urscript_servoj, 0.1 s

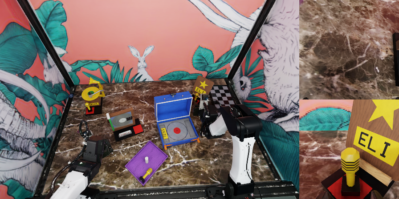R joints 6 125 43 70 4 2, 500 -272 54, 98 0 -21, 0 -100 0, 41. L joints -14 48 17 -18 -20 -34, 241 300 66, 67 18 -72, 39 -91 14, 86. Camera -86 54 827, 63 -3 -78, -6 -100 -1
servoj([0.1067, 2.1782, 0.7568, 1.2201, 0.0701, 0.0374]) # right
rq_move(146) # right
servoj([-0.2440, 0.8352, 0.2953, -0.3210, -0.3482, -0.5875]) # left
rq_move(28) # left

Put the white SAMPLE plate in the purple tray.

rq_move(143) # right
servoj([-0.5766, 0.8543, 0.3615, -0.6047, -0.6189, -0.9729]) # left
rq_move(27) # left
